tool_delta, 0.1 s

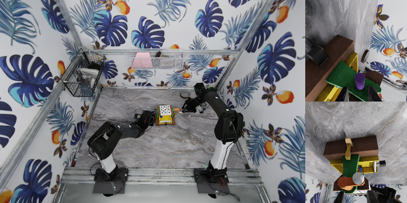R 228 757 538, -53 84 8, -13 1 -99, 29. L 8 799 527, 37 45 81, -2 -87 50, 26. Camera 907, 0 78 63, 100 0 0

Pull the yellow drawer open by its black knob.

R502504490498500500502 L492500464504502512508
